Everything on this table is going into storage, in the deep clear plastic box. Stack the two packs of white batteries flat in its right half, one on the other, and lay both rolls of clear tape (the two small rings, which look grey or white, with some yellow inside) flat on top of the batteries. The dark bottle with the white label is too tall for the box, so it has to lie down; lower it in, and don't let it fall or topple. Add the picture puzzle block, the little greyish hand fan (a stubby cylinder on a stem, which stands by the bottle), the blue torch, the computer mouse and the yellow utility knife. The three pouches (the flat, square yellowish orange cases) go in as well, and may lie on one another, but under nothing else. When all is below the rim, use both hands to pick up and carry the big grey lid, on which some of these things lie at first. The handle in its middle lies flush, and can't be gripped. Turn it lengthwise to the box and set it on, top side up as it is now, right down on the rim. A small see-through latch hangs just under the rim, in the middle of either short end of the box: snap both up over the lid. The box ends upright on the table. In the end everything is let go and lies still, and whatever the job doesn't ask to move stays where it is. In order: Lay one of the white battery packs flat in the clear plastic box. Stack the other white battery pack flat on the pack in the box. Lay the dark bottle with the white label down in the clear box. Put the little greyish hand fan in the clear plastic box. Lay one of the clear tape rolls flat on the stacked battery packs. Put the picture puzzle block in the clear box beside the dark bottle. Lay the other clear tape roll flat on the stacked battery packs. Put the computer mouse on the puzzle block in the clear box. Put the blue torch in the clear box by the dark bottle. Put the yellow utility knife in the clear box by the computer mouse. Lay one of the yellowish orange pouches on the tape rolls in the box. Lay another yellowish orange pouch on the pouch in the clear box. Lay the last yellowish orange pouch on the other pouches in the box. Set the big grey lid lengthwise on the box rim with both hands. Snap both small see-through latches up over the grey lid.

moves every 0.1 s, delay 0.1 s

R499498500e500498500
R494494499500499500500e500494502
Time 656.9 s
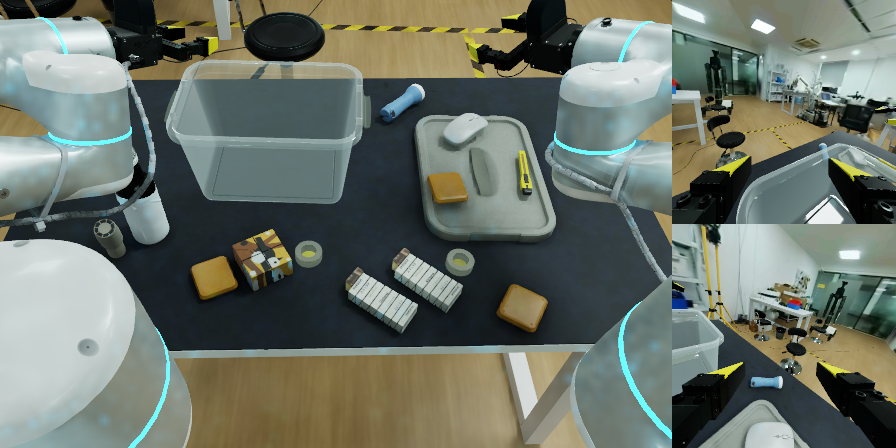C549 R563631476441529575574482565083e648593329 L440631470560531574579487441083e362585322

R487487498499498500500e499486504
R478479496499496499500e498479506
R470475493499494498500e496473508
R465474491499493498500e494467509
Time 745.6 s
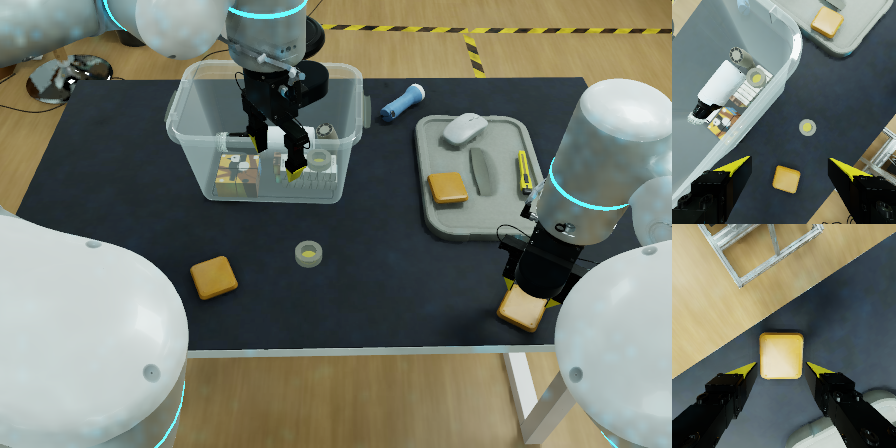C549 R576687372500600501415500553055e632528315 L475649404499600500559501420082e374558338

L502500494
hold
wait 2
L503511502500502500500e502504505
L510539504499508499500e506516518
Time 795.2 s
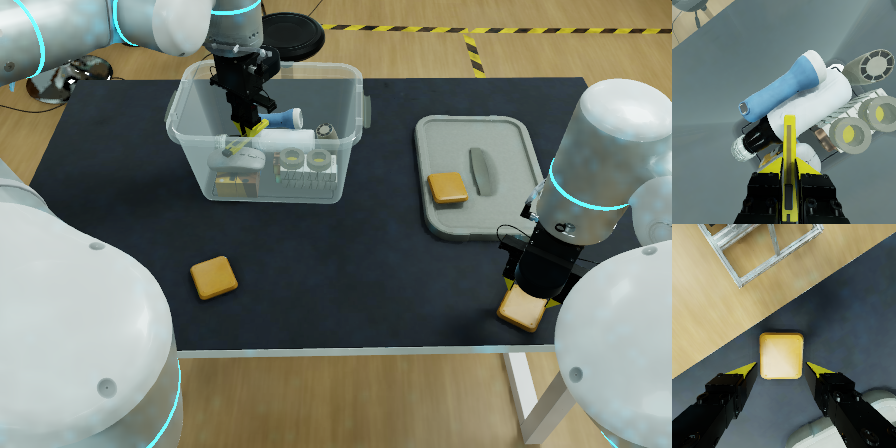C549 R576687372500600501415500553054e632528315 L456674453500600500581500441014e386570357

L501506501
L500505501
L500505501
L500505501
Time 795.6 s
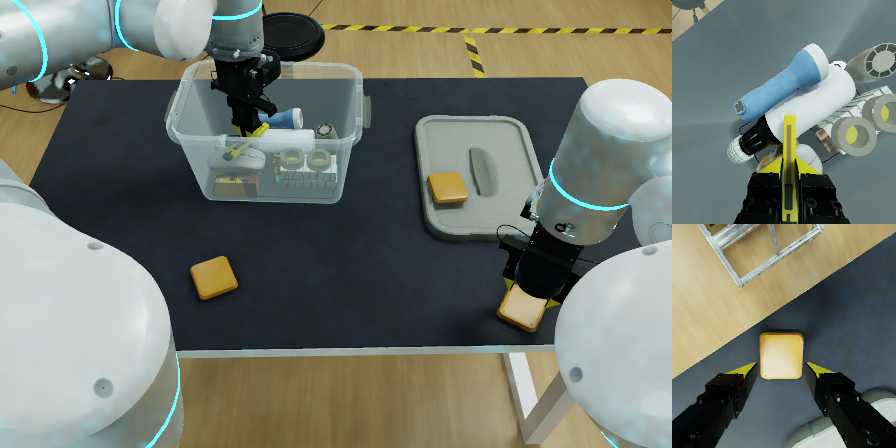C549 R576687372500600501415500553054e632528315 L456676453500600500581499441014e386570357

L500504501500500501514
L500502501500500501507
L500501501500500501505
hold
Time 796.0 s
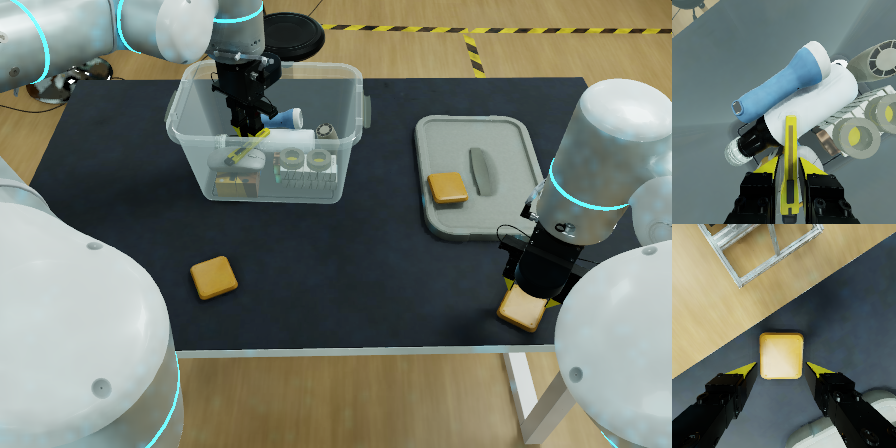C549 R576687372500600501415500553054e632528315 L456677453500600500581500441022e387571358

hold
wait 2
L500494500
L500488500
L501483501500500499540
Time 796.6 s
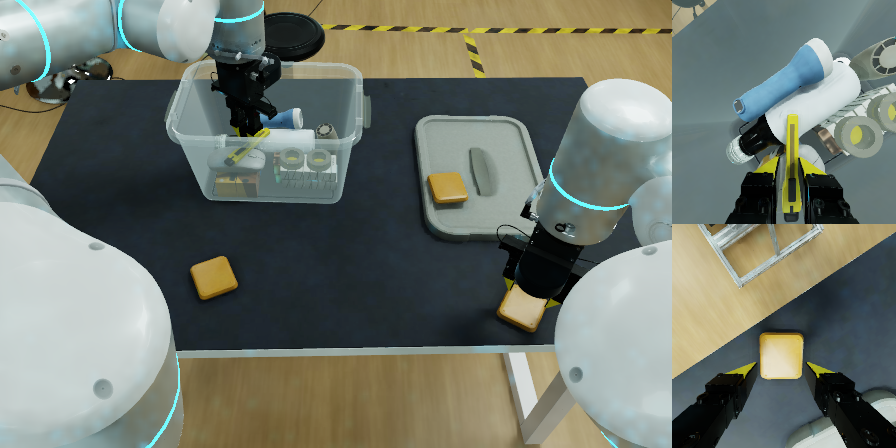C549 R576687372500600501415500553054e632528315 L456676453499600499581501441021e387570358

L501483501500500499540
L500489501500500499540
L501495500501500499528
L501498500500500500516
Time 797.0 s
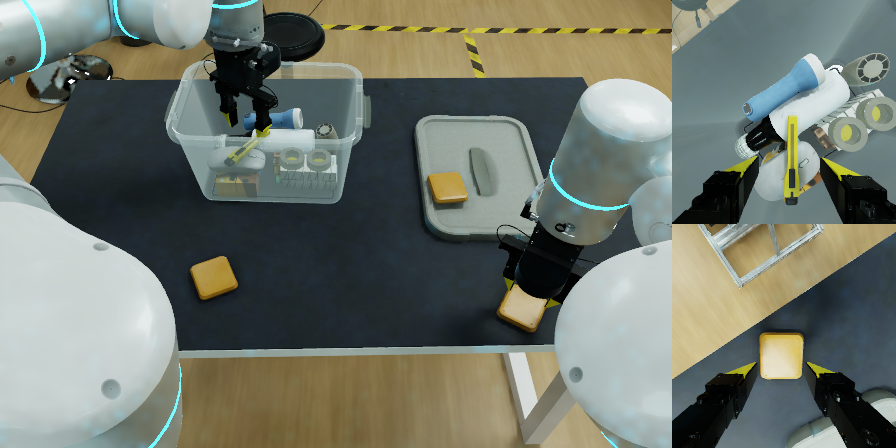C549 R576687372500600501415500553054e632528315 L456672453499600499581500441072e387568357

L501499499500500500505
hold
hold
hold
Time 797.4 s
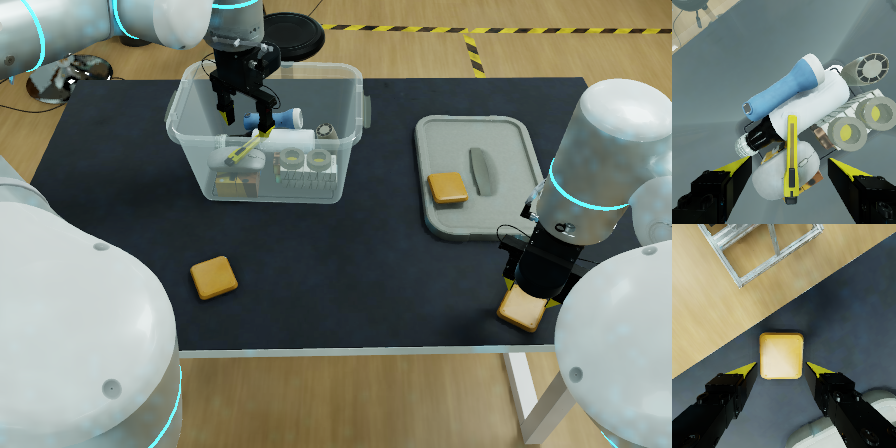C549 R576687372500600501415500553054e632528315 L456672453499600499581500441081e387568357

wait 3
L504497501500503500500e501500501
L515490502501509500500e505497504
L532480502501517499500e511494509
L549471500501525500500e518491514
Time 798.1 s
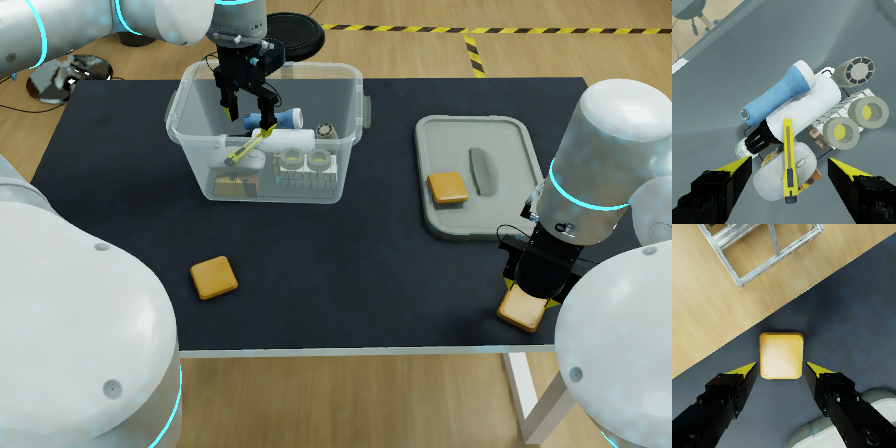C549 R576687372500600501415500553054e632528315 L459669453500600500575500434081e388567358

L563464499502531500500e523490518
L572461496503536499500e527490520
L576460490502538500500e529490520
L574462485502537501500e531491520
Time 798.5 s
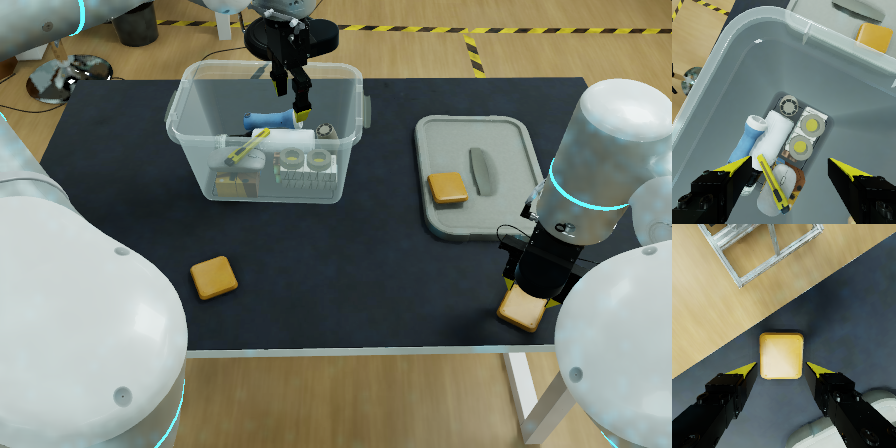C549 R576687372500600501415500553054e632528315 L480656453500600502538502407081e396564364

L573465483502536500500e531492519
L565470481501533500500e529494517
L554476482501528501500e525496514
L542482485501521501500e520497511
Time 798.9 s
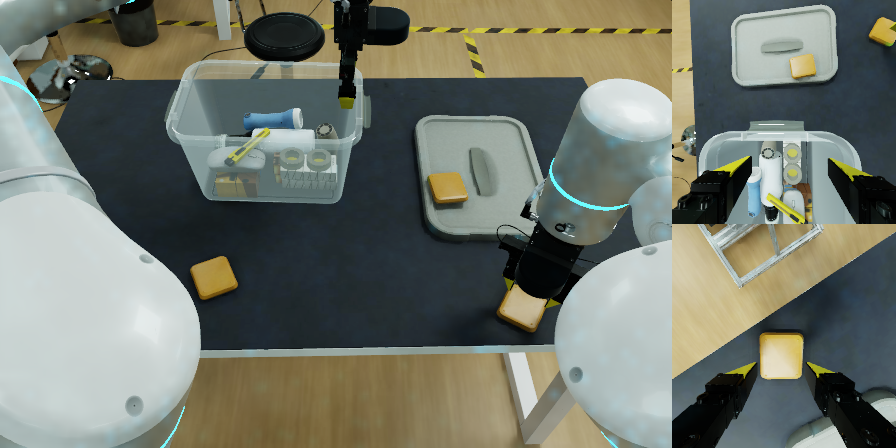C549 R576687372500600501415500553054e632528315 L504643447500600503489503401081e406561370

L528489489500513500500e513499507
L513496495500506500500e507500504
L504500498
hold
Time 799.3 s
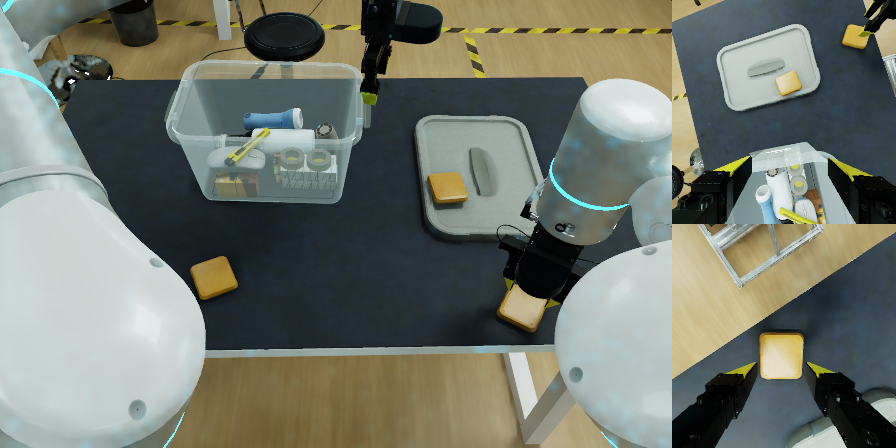C549 R576687372500600501415500553054e632528315 L513639443500600504474504404081e410560372

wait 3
L502503500500501500500e503500501
L507508500499506500500e506502504
L515515500499512500500e512504507
L522524499499516501500e519507511
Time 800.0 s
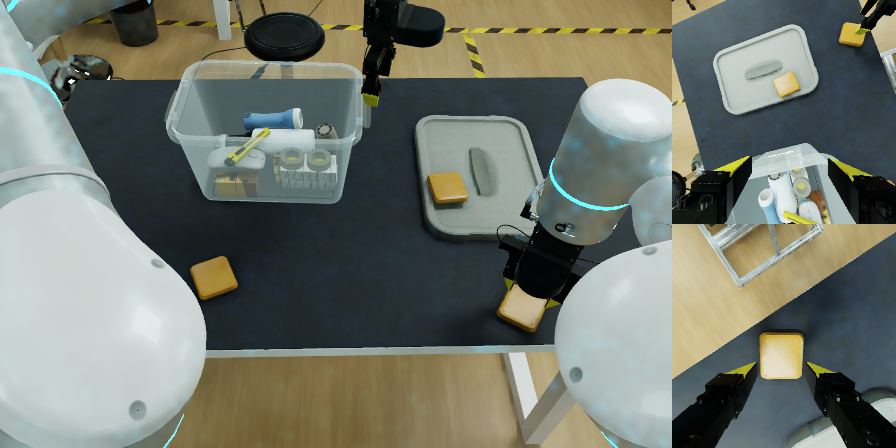C549 R576687372500600501415500553054e632528315 L515640444501600504467504406081e412560373

L528531497498520501500e524509513
L533537496498524501500e528511515
L536542494498527501500e531512515
L537545492498529501500e534513515
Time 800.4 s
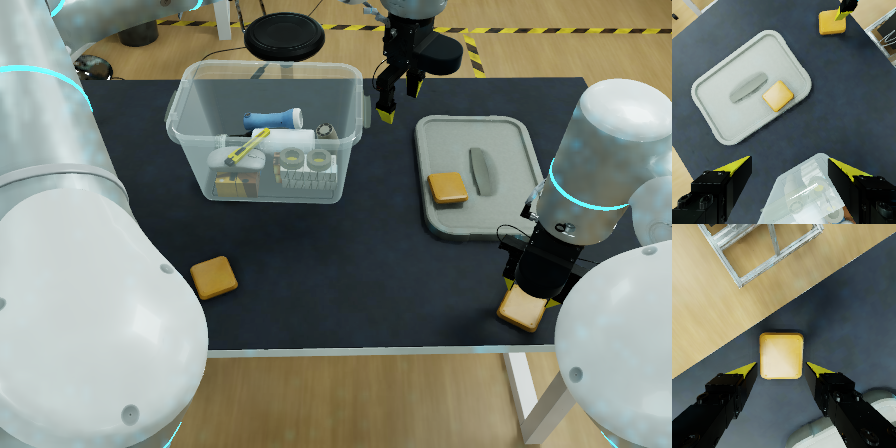C549 R576687372500600501415500553054e632528315 L524649444501600503443503418081e419563377

L537546490498529501500e535514514
L536546489499528502500e535515513
L534544488499527502500e535515511
L531542487499526502500e533515509
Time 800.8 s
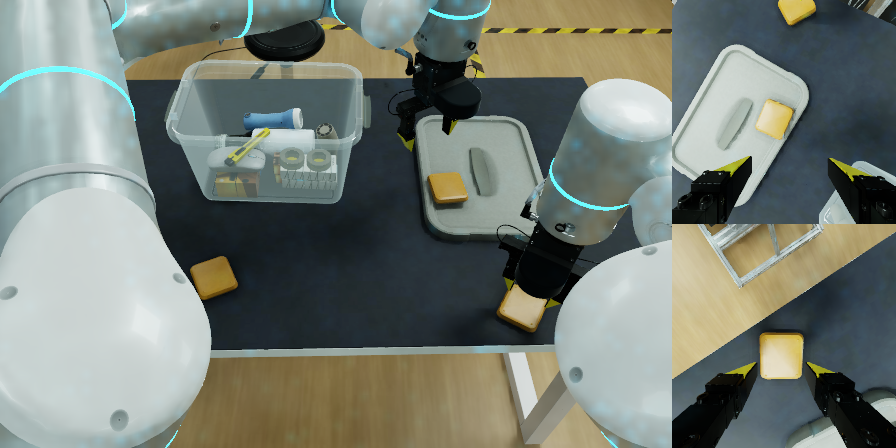C549 R576687372500600501415500553054e632528315 L540667441501600502411502455081e432568383

L527537489499522501500e529513507
L522531490499518501500e525511505
L515524492499514501500e519509504
L509515495500508501500e512506502
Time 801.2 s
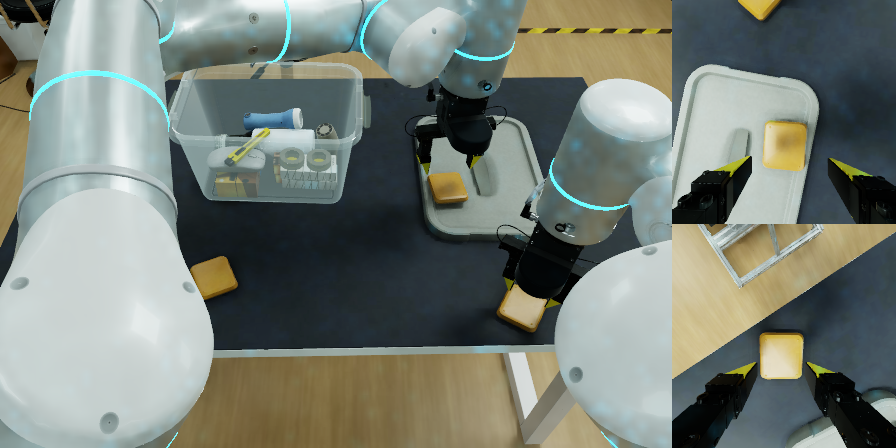C549 R576687372500600501415500553054e632528315 L550679437501600501401501485081e442573385

L504507498e506503501
L502502500
hold
L499500502
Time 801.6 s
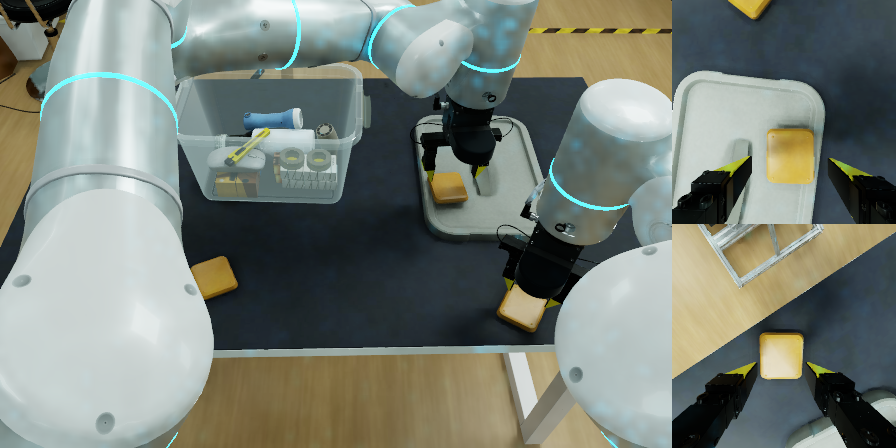C549 R576687372500600501415500553054e632528315 L552682436500600501401500489081e445574386

L499500502
hold
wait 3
L500505500
L499509500
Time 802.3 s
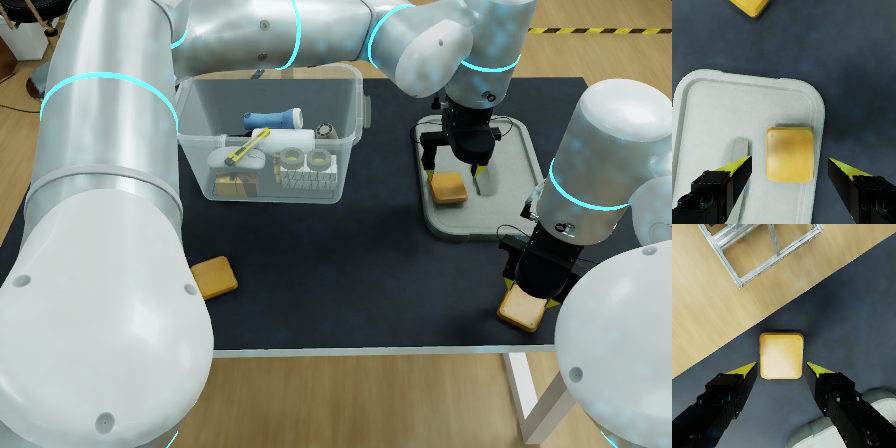C549 R576687372500600501415500553054e632528315 L552682437500600501401500489081e445574386

L499513499
L499513499499499501500
L499509499
L500508499
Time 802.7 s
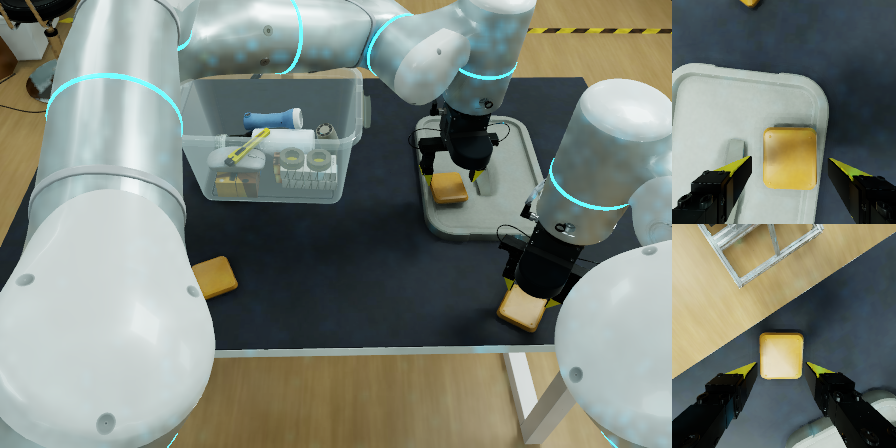C549 R576687372500600501415500553054e632528315 L552686437500600501401500489081e446575386

L500509499
L499508499
L499507498
L501507499
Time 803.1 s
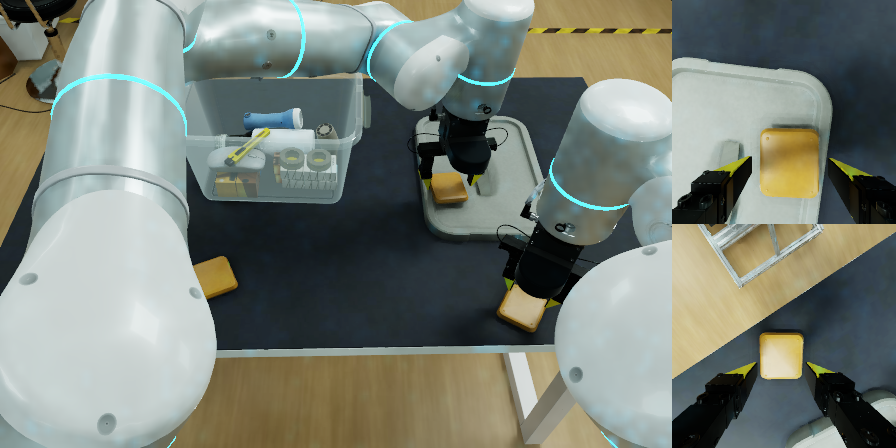C549 R576687372500600501415500553054e632528315 L552689437500600501401500488081e447575386

L500506499500500500460
L499503499500500500460
L500501498500500500460
L500501498500500500460
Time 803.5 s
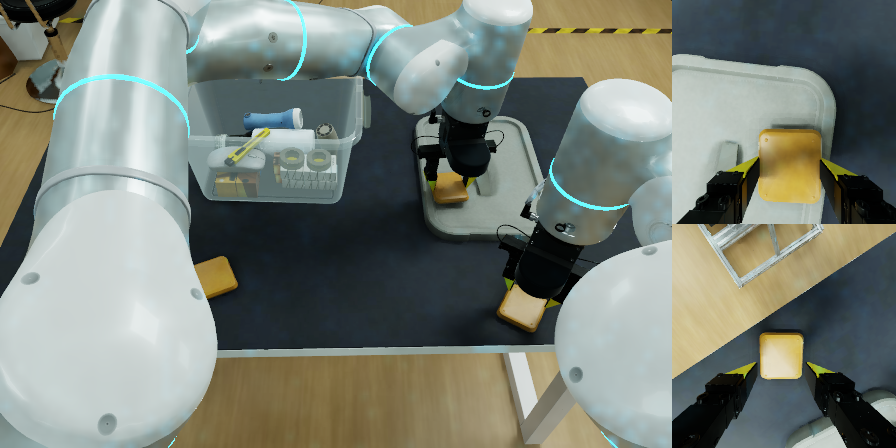C549 R576687372500600501415500553054e632528315 L552690437500600501401500488062e448575386

L499501498499500500460
L499501498499500500460
L499497499
L499493500
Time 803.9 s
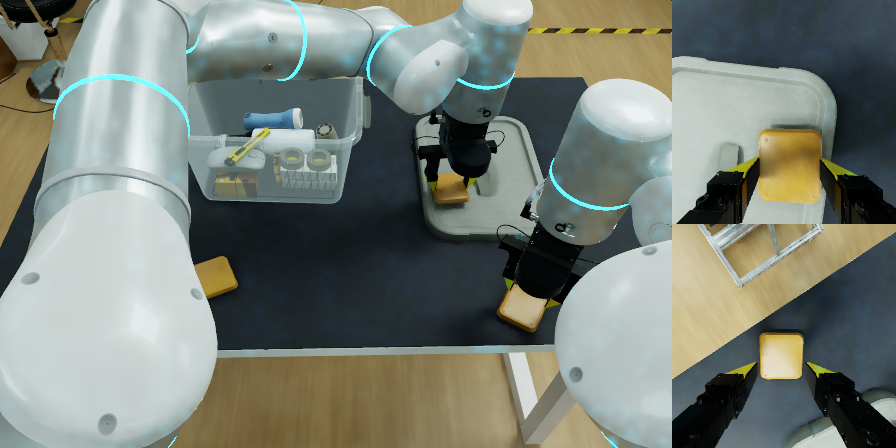C549 R576687372500600501415500553054e632528315 L552690437500600500401500488062e448575386

L500489500
L502486501
L503485501
L502486501
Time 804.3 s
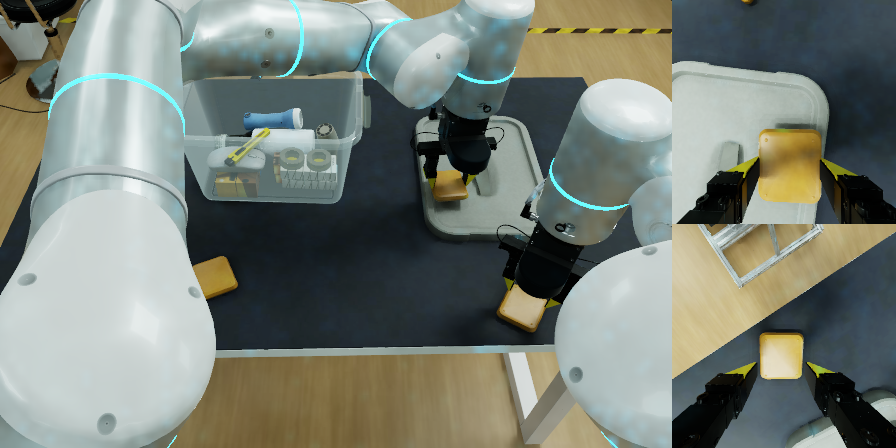C549 R576687372500600501415500553054e632528315 L551687436499600500401499488062e446575386

L503490501
L502494501
L502497501
L502498500
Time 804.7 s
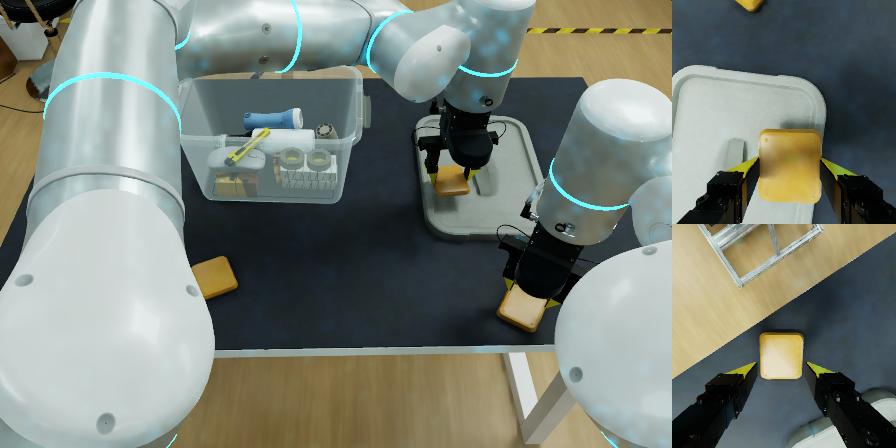C549 R576687372500600501415500553054e632528315 L551684437500600500401500488062e445574386

L502498500
L502498500
L501498500
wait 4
L495490503500497500490e495497499
L481466511500489500490e479490496
L461433521500480499490e459480490
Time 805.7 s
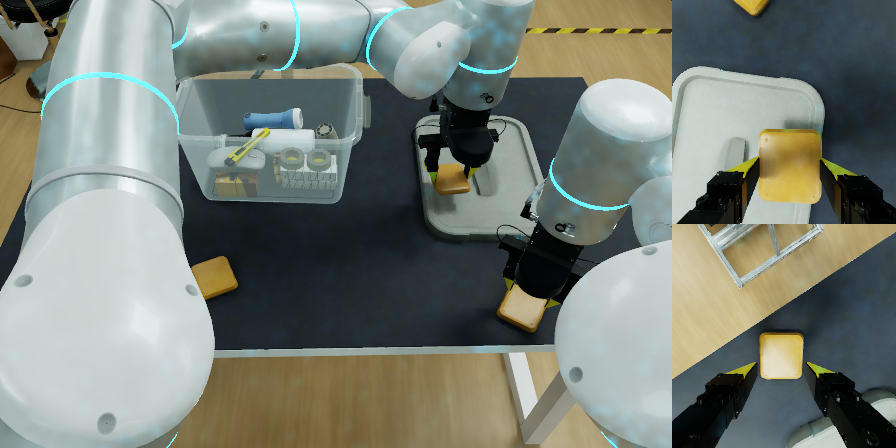C549 R576687372500600501415500553054e632528315 L550682436499600499401499484062e443573385

L442403529500473498490e441472483
L426383530502469497490e430467475
L417377524504469497490e427466467
L416386513505472499490e433469464
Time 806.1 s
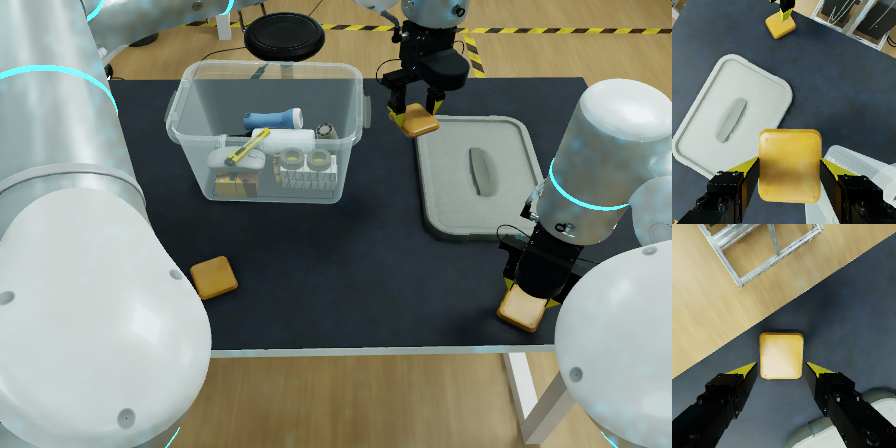C549 R576687372500600501415500553054e632528315 L531653442499600497412497453062e427565380

L427407505505477499490e447476466
L452439502504486499490e465485476
L477472501502494500490e484493488
L494493500
